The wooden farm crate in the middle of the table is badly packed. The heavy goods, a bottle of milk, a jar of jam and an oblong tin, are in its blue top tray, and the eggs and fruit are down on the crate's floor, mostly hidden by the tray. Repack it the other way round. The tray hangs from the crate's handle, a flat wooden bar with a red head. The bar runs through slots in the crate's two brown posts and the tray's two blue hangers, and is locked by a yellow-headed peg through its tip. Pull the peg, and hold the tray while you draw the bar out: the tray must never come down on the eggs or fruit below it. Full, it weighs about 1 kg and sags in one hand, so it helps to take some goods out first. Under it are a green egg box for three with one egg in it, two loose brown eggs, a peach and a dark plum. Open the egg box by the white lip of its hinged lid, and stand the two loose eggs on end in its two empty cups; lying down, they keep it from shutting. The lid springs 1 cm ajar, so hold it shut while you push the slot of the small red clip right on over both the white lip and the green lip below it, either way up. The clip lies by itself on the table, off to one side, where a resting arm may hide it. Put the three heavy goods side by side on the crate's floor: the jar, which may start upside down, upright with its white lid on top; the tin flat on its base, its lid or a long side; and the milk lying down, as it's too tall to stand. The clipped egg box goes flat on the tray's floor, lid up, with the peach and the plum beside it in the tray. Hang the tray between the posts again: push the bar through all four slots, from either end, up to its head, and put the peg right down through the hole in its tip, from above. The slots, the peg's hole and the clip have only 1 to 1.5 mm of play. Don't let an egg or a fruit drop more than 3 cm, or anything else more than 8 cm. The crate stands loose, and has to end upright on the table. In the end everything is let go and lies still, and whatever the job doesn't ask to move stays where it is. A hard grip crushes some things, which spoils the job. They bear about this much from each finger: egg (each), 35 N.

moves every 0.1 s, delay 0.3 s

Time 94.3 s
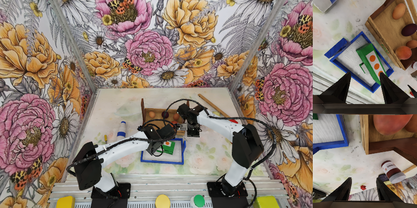C552 R556700354524595519507479597057 L498693330498591541570472566063

R461485541498469491500 L507492509531522511500
R469487546496469492500 L508492508531522511500
R475489546495468492500 L510492507531522511500
R486495540493471492500 L511491507530520510500
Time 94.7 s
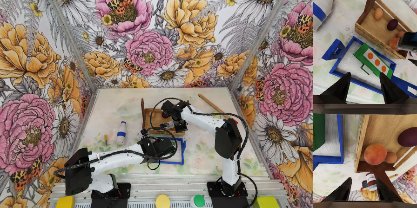C552 R537699364523594526477479595057 L498694328503580560587468538063

R493500534492473493500 L512490506530519509500
R501508524490476493500 L512490505528517509500
R505513518489478493500 L511490504527516509500
R511513511490483494500 L511491503524514509500
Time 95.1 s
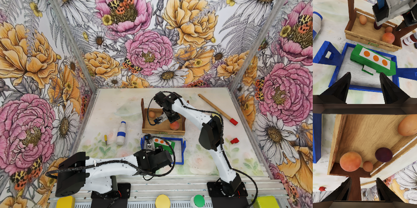C552 R527697378520593530453483587057 L499697326511567574595472511063

R514510507492488496500 L511493502523512509500
R515505503494493497500 L511495499520509508500
R512503502496496498500 L510498496518507509500
R508503500497497499500 L508498497515503507500
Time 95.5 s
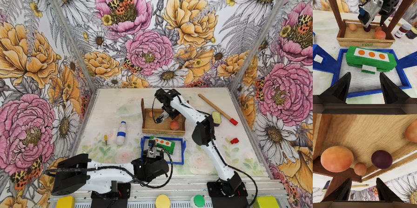C552 R529703387521594525435494576057 L501700324522552583597485483063

R506503499497498499500 L505497500512501505500
R503501499 L502494503510498502500
R500496501 L500493505508497500500
R500496501 L499494505506497500500
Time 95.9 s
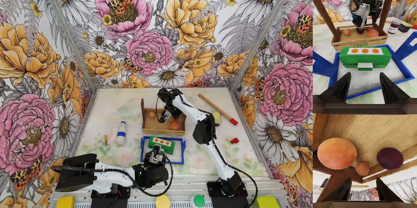C552 R532704389523595523433498574057 L504702321528544585596496471063

R499496501 L498495505505497500500
R500496501 L497496505505497501500
R500496501 L497496505505497501500
R500497501 L498497504504497501500
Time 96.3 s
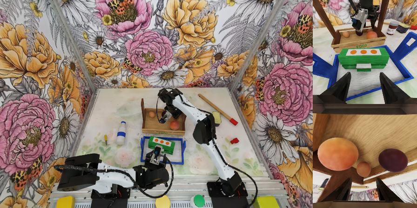C552 R533705388523595521432500573057 L505701321528541587595499469063

R500497500 L499498503503498500500
L499498502
hold
hold
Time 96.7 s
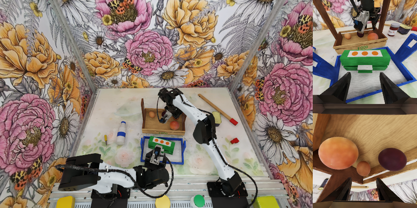C552 R533705389522595521432500573057 L505701322526538589596501471063

hold
hold
R501508500 L501507505
R503515501499499501500 L502512510
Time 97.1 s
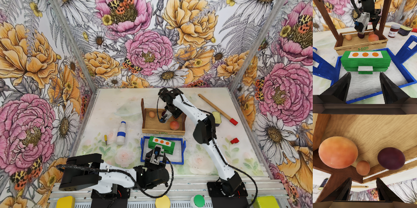C552 R533704389522595522432499573057 L505700322526537589596501472063

R503518502 L504516512
R502510506501499503500 L507515511
R499499510504500505500 L511511509498502497500
R498496510505500506500 L512510508498503496500
R499498506504499505500 L512509506498503497500
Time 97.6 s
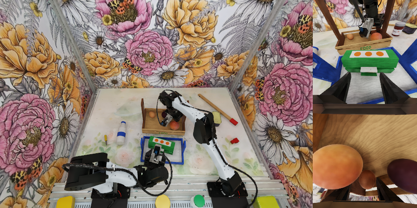C552 R535714387525595515431507572057 L503704325523536590597504474063

R499496506503499504500 L511509505498504497500
R498492507504499504500 L510507504498504497500
R499492507504500503500 L509506504498503497500
R499492505503500503500 L508504502498503497500
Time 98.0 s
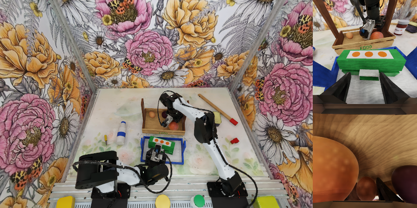C552 R536718388523596515431505572057 L504707328522536591597504475063

R500492504503500502500 L508504501497503498500
R500493503503500502500 L508503500497503498500
R501492503503500502500 L507503499497503498500
R501492503502500502500 L507503499498503498500
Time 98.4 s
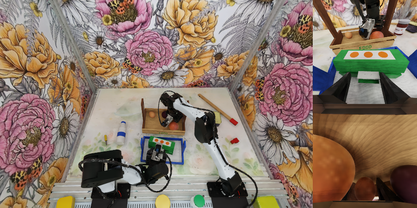C552 R535718388522596516431504572057 L505709329523536591597503475063

R500492503 L507503499498503498500
R501492503 L506503499498503499500
R501492503 L505502499498503499500
R501493502 L503501500
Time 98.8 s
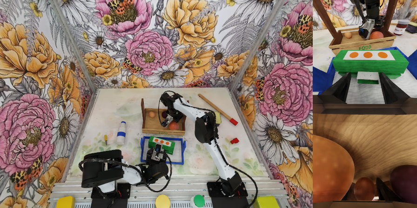C552 R535718389521596517431503572057 L505709329523536591597502475063

R501493501 L502500500
R501495500
R501497499
R502499499
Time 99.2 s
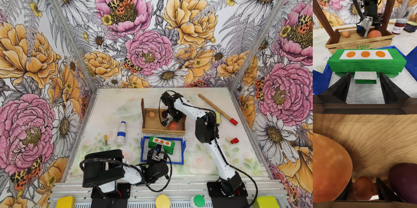C552 R535718389519597518431501572057 L507709329526537589596501472063

R502500499
R502501499
hold
R502501499
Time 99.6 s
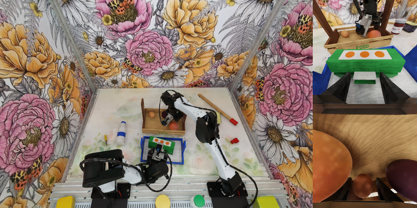C552 R535717390519597518431500572057 L507710329526538589596500471063

R502500499
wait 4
R501500499500500499495 L500499500500499500495
R501500499500500499495 L500499500500499500495
R501500500500500499494 L500499500500499500494
R499500501501500500494 L500499500500499500494
R499500501501500500494 L500499500500499500494
R497501502501500501494 L500499500500499500494
R496501501501500502494 L501498501500499499494
